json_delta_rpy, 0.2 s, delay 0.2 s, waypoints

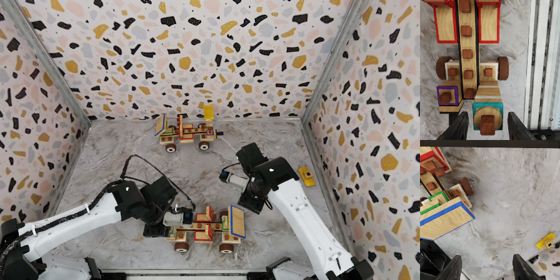R 210 -217 215, 23 5 -97, 87 -45 18, 59. L 141 55 142, -1 -24 -97, -100 3 0, 44. Camera -118 -107 907, 63 2 -77, 0 -100 -3

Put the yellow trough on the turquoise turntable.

{"right": {"position": {"x": 78.1, "y": -47.8, "z": -5.7}, "rotation": {"roll": 0.3, "pitch": -7.9, "yaw": -38.2}}, "left": {"position": {"x": -0.4, "y": 5.6, "z": 44.0}, "rotation": {"roll": -0.4, "pitch": 0.3, "yaw": -0.2}, "grip": 0.49}}
